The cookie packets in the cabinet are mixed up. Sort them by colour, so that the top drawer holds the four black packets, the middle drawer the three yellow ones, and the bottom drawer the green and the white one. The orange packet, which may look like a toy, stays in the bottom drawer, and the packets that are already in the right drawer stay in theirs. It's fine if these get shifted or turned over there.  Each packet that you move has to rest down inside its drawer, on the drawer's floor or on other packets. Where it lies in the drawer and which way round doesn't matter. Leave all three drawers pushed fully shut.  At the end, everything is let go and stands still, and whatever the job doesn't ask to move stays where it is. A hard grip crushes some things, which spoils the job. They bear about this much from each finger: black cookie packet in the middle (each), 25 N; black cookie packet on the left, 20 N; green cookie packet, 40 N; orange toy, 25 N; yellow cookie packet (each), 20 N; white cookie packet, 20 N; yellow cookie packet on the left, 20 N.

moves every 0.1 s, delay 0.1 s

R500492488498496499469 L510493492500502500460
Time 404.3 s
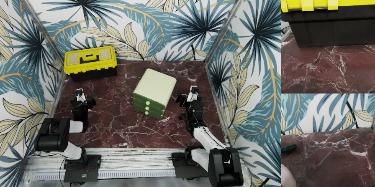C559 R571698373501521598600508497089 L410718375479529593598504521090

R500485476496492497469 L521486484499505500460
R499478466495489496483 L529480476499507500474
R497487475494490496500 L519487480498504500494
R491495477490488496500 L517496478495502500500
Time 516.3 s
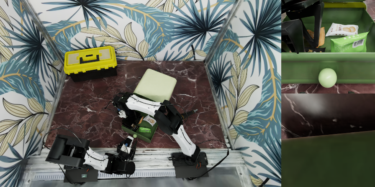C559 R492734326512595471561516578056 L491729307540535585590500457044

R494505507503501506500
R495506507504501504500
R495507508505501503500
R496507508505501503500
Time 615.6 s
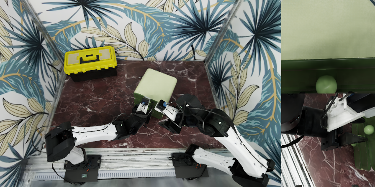C559 R526667315441576527543501590049 L510693343543535583589500454044

R497500503502499502500 L462496463501505500500
R497500503502499503500 L469502473500503502500
R496500502502499503500 L470507473499504504500
R496500502502499502500 L472512473499505506500
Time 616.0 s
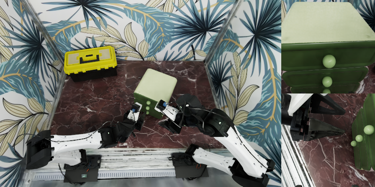C559 R526667315441576527543501590049 L502686335550529581586495449044

R496500503502499502500 L470516471499505507500
R496500503 L477515479499504507500
R497500503502499502500 L480516482499503508500
R497500503502499502500 L481519484499503508500
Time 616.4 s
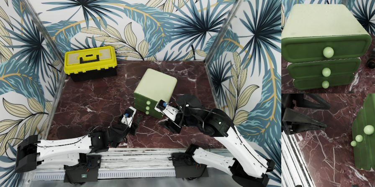C559 R526667315441576527543501590049 L497684328554528579583494445044

R497500503502499502500 L481520483499503508500
R497499503502499503500 L481518485499503508500
R497500502502499503500 L484518487499502508500
R496500502 L484519488499502508500
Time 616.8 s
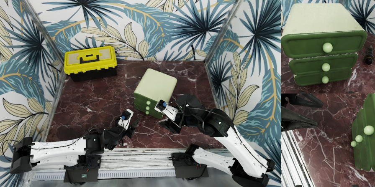C559 R526667315441576527543501590049 L494684325557527577581495442044

R496501502 L485520488499502508500
R496500502 L484520488499502508500
R496500502 L486519489500502508500
R497500502 L487520492500501508500
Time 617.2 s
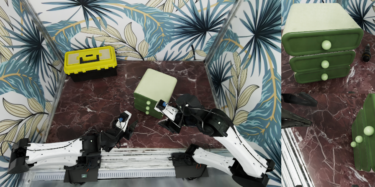C559 R526667315441576527543501590049 L493683322559527576580495440044

R497500501 L489521494499500508500
R497500501 L490521496499500508500
R497500502 L491520496499500507500
R497501502 L491519496499500507500
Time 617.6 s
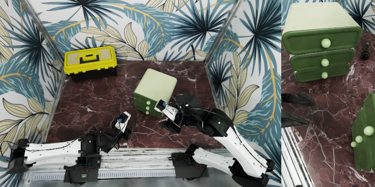C559 R526667315441576527543501590049 L492684322559528576580496440044

R497501502 L491519496499500507500
R497500501 L491519496499500507500
R497501502 L491519496499500507500
R497501502 L491519496499500507500
R497501502 L492516496499500506500
R497501502 L495510498500499504500
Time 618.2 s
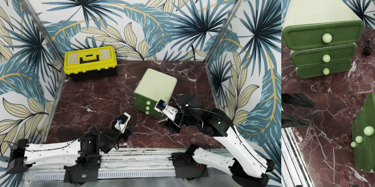C559 R526667315441576527543501590049 L491688321558531575579499439044

R497501502 L497504499
R497500501 L498502501
R498499501 L498502501
L498502501
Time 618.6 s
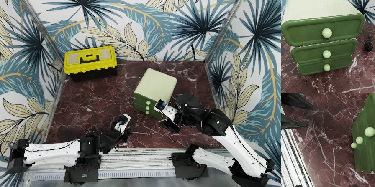C559 R525668316440575527542501591049 L490688320558532575579500439044

L498502501
L498502501
L498502501
L499501501
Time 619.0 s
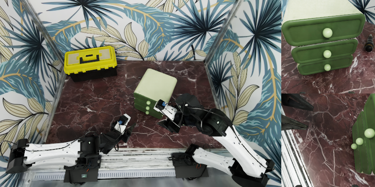C559 R525668316440575527542501591049 L490689321557532575580500439044

hold
hold
hold
hold
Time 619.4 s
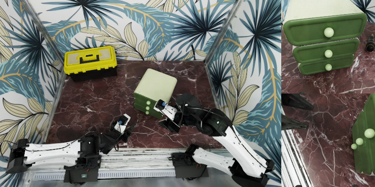C559 R525668316440575527542501591049 L490689321557532576580500440044

hold
hold
hold
hold
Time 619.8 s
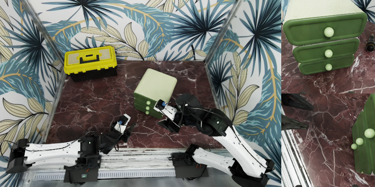C559 R525668316440575527542501591049 L490689321557532576580501440044

hold
hold
hold
hold
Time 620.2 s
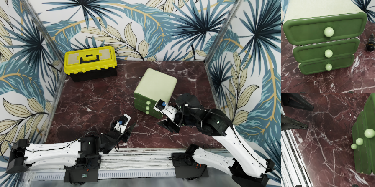C559 R525668316440575527542501591049 L490689321557532576580501440044

hold
hold
hold
hold
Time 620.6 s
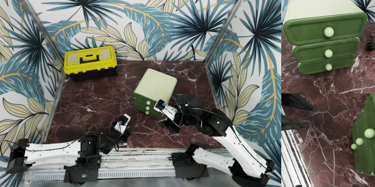C559 R525668316440575527542501591049 L490689321557532576580501440044

done
